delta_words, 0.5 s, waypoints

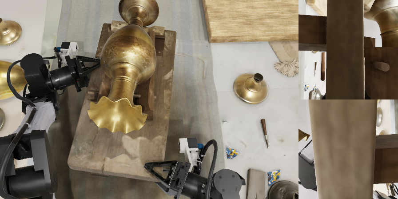R 20 726 182, -92 6 38, 3 100 -8, 31. L -121 740 485, 92 2 40, 0 -100 5, 30. Camera 970, 2 89 45, 100 -3 0

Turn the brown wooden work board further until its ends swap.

R right 12 up 4 near 6 tipnear 1 ccw 12 tipright 1 close 31 L right 8 down 3 near 13 tipnear 1 ccw 4 close 30
